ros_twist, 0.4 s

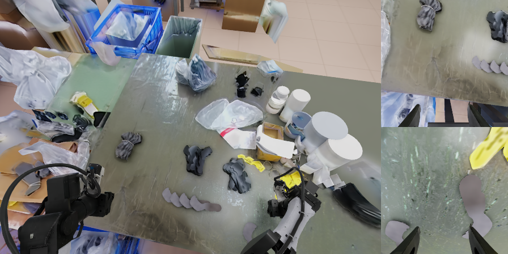R 304 -462 61, 0 2 -100, 2 -100 -2, 59. L 270 204 309, 48 0 -88, 0 -100 0, 55. Camera 144 -96 963, 54 4 -84, 7 -100 0

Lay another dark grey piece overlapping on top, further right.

right_twist: {linear: {x: -0.009, y: -0.079, z: -0.054}, angular: {x: 0.01, y: 0.01, z: 0.58}}
right_gripper: {position: 0.060}
left_twist: {linear: {x: 0.000, y: 0.000, z: 0.000}, angular: {x: 0.00, y: 0.00, z: 0.00}}
left_gripper: {position: 0.055}
